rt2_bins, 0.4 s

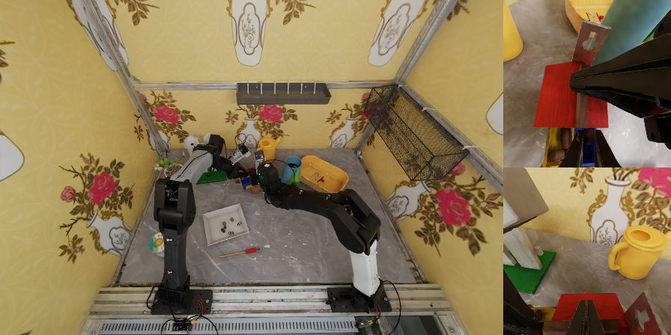R 488 42 154, 90 31 -32, 32 -95 0, 0. L 462 89 139, 8 -77 -63, -90 -32 28, 10. Camera -59 61 802, 64 0 -77, -1 -100 -1

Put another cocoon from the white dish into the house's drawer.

0 128 128 128 128 128 128 255 128 128 118 128 128 128 233
